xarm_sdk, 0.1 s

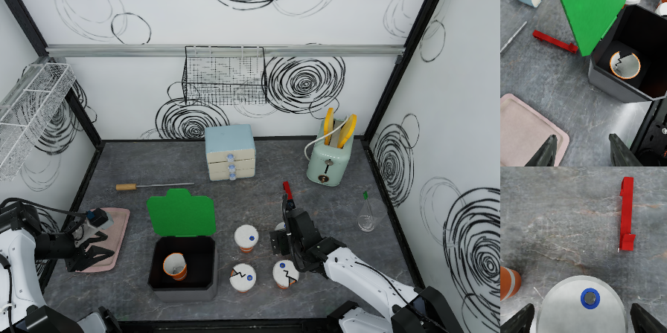R 269 -180 78, 62 16 -76, 26 -97 0, 89. L 188 310 195, 34 -54 -77, -84 -54 0, 49. Camera -132 -48 895, 63 -2 -77, -2 -100 1
right.set_servo_cartesian([268.8, -180.0, 78.4, 179.9, -40.1, 14.9])
right.set_gripper_position(840)
left.set_servo_cartesian([187.7, 310.0, 195.2, -179.8, -39.7, -57.6])
left.set_gripper_position(466)

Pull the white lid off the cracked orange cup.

right.set_servo_cartesian([268.8, -179.5, 78.1, 180.0, -40.1, 15.1])
right.set_gripper_position(819)
left.set_servo_cartesian([187.6, 309.9, 195.1, -179.8, -39.7, -57.6])
left.set_gripper_position(510)
